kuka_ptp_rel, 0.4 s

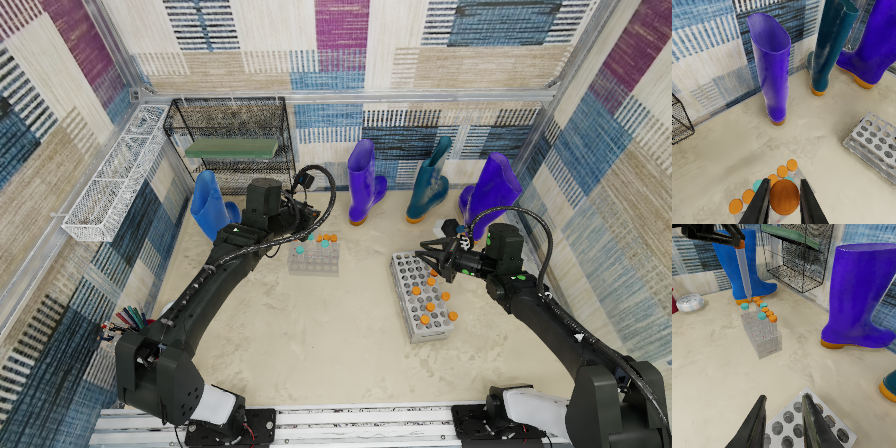R joints 4 70 43 1 -48 -22, 336 -154 219, 54 78 -31, 83 -56 2, 27. L joints -20 84 77 -23 16 10, 409 112 285, 68 -54 -49, -62 -79 0, 19. Camera -114 60 889, 62 0 -78, -2 -100 -1

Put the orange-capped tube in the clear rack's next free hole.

R: PTP_REL {A1 -14.04, A2 7.46, A3 1.50, A4 -14.18, A5 -11.24, A6 -21.89}
R: GRIP(27.2)
L: PTP_REL {A1 11.53, A2 3.97, A3 1.27, A4 -0.91, A5 9.66, A6 6.92}
L: GRIP(13.1)
